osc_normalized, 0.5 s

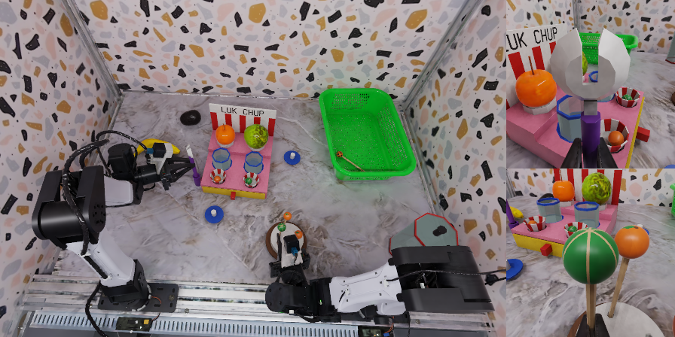R 150 -64 85, 94 26 -21, 27 -96 0, 4. L 348 203 124, 38 -92 -8, -92 -38 0, 12. Camera -102 14 843, 53 0 -85, 4 -100 2

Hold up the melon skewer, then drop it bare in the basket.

[-0.001, 0.007, 0.089, 0.013, 0.002, 0.002, 1.00, 0.000, 0.000, 0.000, 0.000, 0.000, 0.000, 0.90]
